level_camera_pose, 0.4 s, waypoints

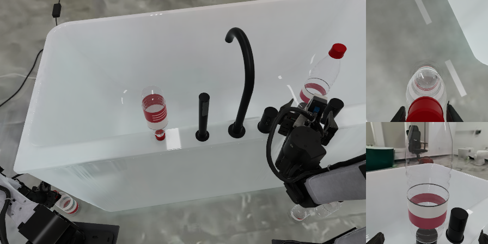R 313 552 407, 50 1 86, 86 -2 -50, 91. L -595 1077 364, 13 91 40, 95 0 -31, 39. Camera 1285, -3 83 56, 100 4 0
R578638352550501586586498450091 L351769341513591540595500469039

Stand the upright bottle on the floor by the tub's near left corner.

R583636362550501587587499450092 L351769341513591540595500469028
